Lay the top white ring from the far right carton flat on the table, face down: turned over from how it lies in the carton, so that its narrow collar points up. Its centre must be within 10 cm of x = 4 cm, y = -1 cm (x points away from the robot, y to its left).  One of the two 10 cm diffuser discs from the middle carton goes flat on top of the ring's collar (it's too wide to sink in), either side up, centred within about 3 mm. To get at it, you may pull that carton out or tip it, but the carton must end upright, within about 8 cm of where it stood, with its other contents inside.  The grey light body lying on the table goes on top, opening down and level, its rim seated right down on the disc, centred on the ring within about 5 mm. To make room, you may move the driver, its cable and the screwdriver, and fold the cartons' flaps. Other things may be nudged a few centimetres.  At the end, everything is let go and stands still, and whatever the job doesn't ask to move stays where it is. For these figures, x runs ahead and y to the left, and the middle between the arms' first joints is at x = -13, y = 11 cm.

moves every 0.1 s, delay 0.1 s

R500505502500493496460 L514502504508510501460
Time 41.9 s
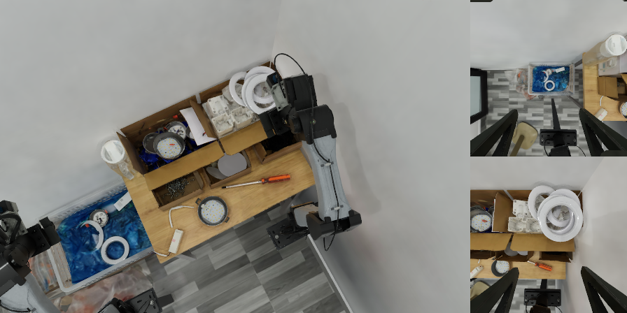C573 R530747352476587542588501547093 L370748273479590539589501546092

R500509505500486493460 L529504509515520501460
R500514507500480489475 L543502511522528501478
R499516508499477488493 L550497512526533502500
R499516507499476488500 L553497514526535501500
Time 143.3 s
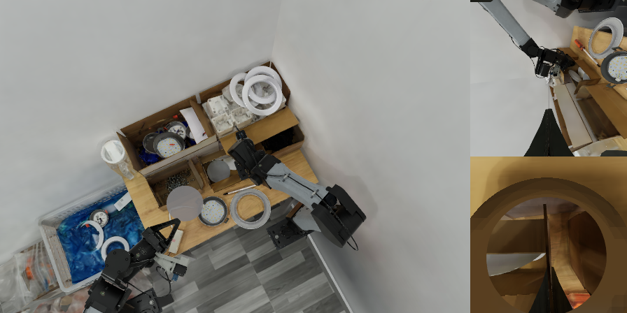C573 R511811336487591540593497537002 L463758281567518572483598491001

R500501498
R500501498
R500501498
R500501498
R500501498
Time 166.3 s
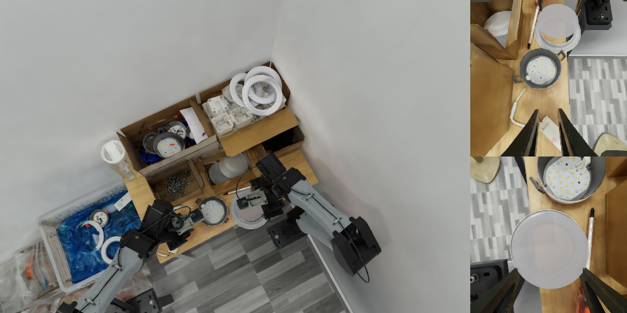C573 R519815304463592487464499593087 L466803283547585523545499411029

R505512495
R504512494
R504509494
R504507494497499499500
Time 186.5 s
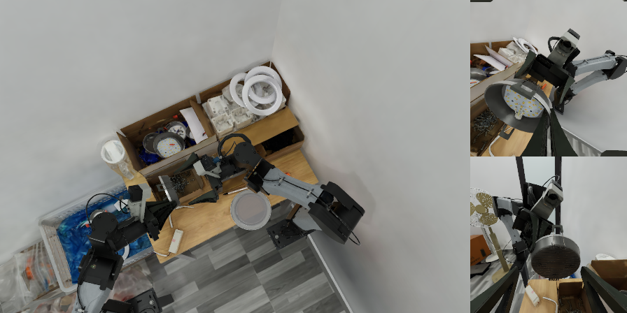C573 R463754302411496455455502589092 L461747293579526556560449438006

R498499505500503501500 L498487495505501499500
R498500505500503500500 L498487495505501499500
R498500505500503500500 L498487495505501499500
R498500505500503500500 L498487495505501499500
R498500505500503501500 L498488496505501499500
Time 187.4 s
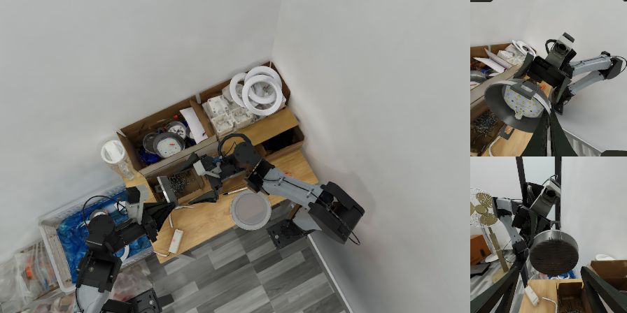C573 R463753302411495455455502589092 L460745292580524555559450436006

R498501505500503500500 L500496500
R498501505500503500500 L500497500
R498501505500503500500 L500497500
R498501505500503500500 L500497500
R498501505500503500500 L500497500
R498501504 L500497500
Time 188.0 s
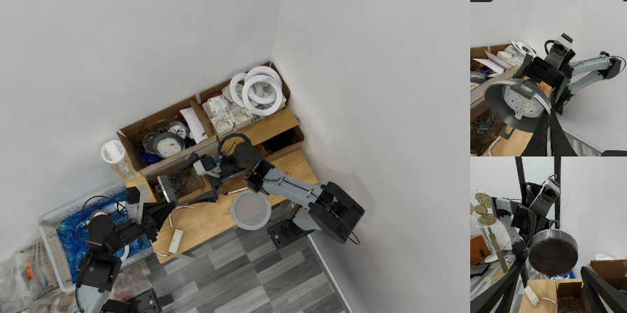C573 R463753303410495456456502590092 L460745292580523555559451436006

R499501503 L500498500
R499501502 L500498499
R499501502 L499499499
R499501502
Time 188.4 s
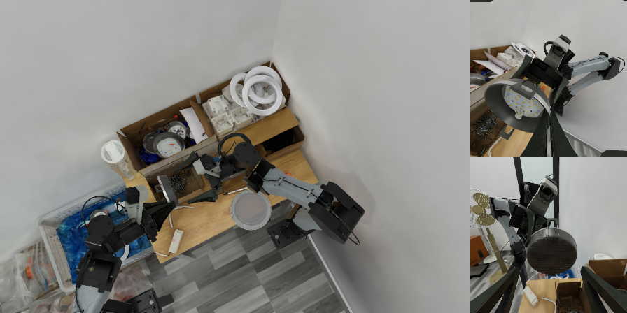C573 R463753303410495457457502590092 L460744292580522556559451435006

R499501502
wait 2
R497500501
R494500500
R494499500500500500500
R493499499500499501500
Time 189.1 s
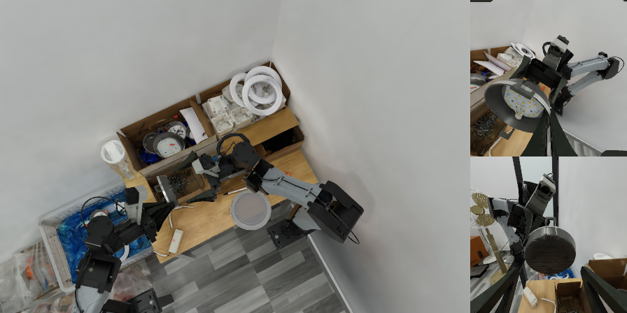C573 R462754303410495457457503590092 L460744292580522556559451435006

R493499499
R494499499
R497498499
R499497499
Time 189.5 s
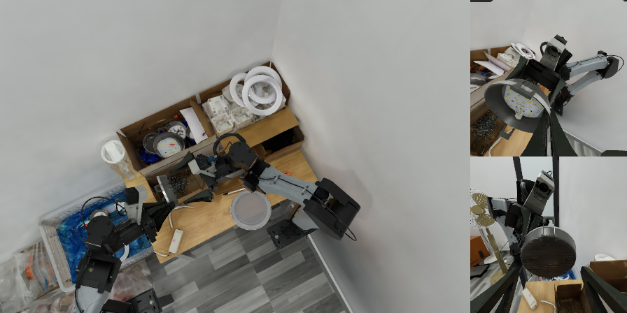C573 R460754303410495456456503590092 L460744292580522556559451435006

R499498499
R499498499
R500498499
R500498499
R500498499
R500498499
R500498500
hold
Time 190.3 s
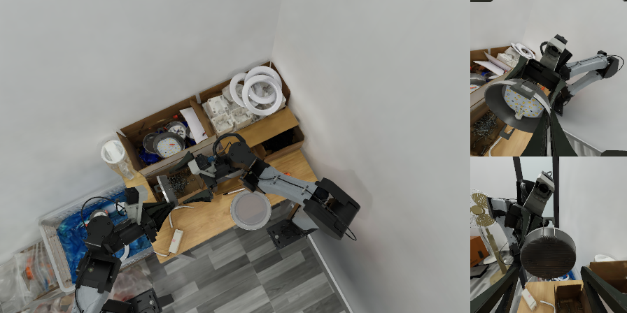C573 R460754303410495456456502590092 L460744292580522556559451435006

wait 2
R499499498
R498499496500501500500
R496499495
R494499496
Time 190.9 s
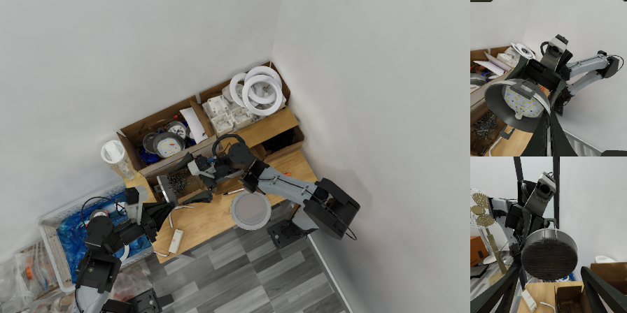C573 R459754302410495456456502590092 L460744292580522556559451435006

R494499497
R493499498
R494501499
R496502501
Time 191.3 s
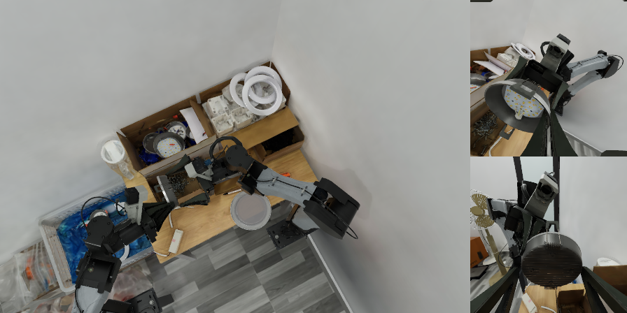C573 R457753301410494456456502590092 L460744292580522556559451435006

R498502501
hold
hold
hold
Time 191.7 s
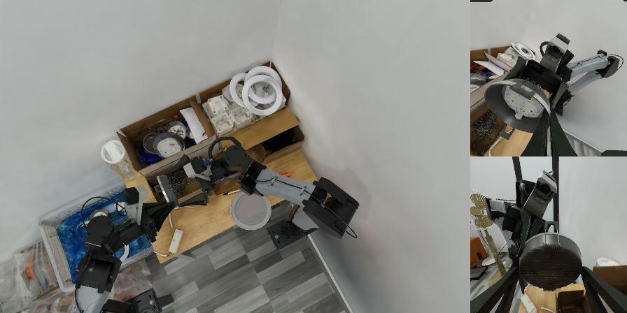C573 R457753301410494457457502590092 L460744292580522556559451435006

R499501500501501499495
R500501500501500499495
R500499500501500501490
R501498500501500501490
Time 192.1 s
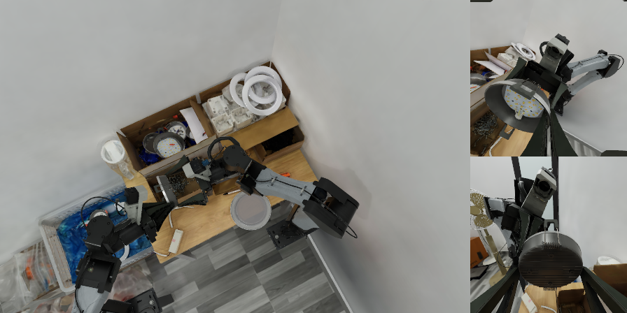C573 R457754301410495457457503590089 L460744292580522556559451435006

R501499500501500501495
R501498500501500501495
R501499500501500501495
R501498500501500501505
